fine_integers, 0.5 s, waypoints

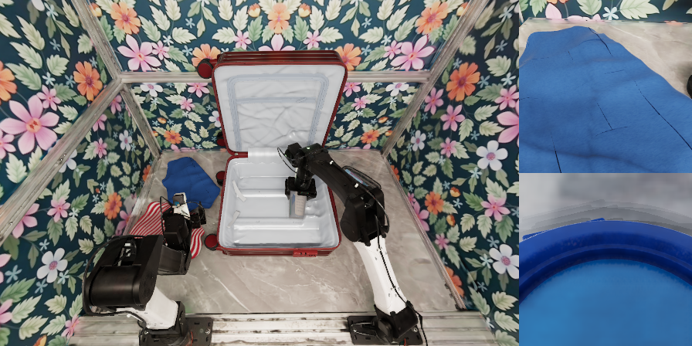R 433 -95 62, -2 3 -100, -10 -99 -3, 69. L 381 334 88, 95 16 -27, 15 -99 -4, 94. Camera -47 62 805, 63 0 -77, -1 -100 0
43297,-9461,6175,-31053,1489,373,6910,38086,33351,8830,-24036,-1478,-18170,9440

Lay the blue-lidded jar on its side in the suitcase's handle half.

41422,-10269,4763,-31363,1397,1624,4978,38091,33352,8845,-24030,-1479,-18177,9440
